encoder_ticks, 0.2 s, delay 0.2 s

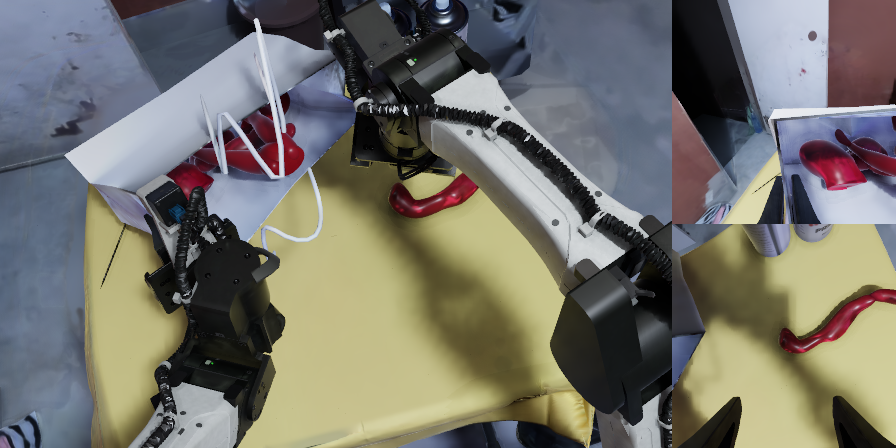R joints 22 114 111 -69 8 40, 428 -83 178, 33 -1 -94, -32 -94 -11, 65. L joints -26 81 37 33 -57 0, 387 200 223, 85 52 -10, 50 -85 -15, 6. Camera 9 -10 861, 45 3 -89, -19 -97 -12
2298,3348,3313,1266,2134,2508,65,1754,2972,2471,2427,1402,2045,6

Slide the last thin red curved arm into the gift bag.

2253,3428,3328,1224,2174,2737,64,1754,2972,2471,2427,1402,2045,0
